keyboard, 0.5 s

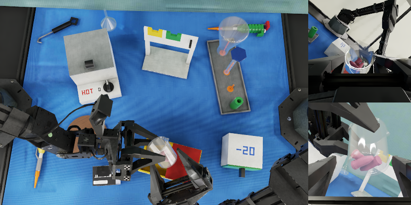R 33 649 48, -47 -40 79, 86 -42 30, 66. L 18 624 70, 100 7 -5, 1 -68 -73, 47. Camera 819, 1 96 27, 100 -1 0

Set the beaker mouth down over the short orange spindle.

L> x44
